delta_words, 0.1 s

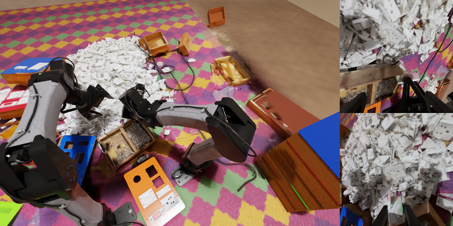R -177 573 416, -50 63 59, 84 51 16, 25. L -266 517 395, 35 86 38, 58 -52 63, 82. Camera 707, 0 82 57, 100 0 0

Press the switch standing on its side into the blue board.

R left 11 up 32 away 6 tipaway 3 cw 4 tipleft 11 close 15 L right 14 up 13 away 6 tipnear 1 ccw 3 tipright 3 open 1
